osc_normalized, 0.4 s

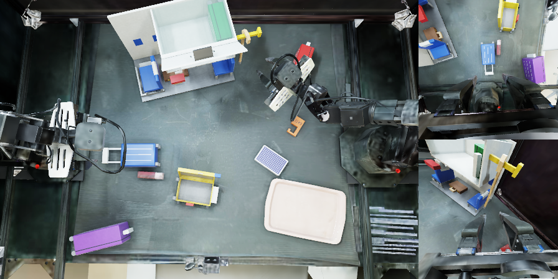R 214 -135 127, 69 61 -39, 72 -63 28, 31. L -17 278 205, 1 -30 -95, -100 -1 0, 62. Camera -112 0 867, 17 1 -99, 1 -100 -1

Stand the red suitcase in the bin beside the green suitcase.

[0.037, -0.207, -0.026, -0.493, -0.068, 0.462, -0.28, 0.000, 0.000, 0.000, 0.000, 0.000, 0.000, -0.98]
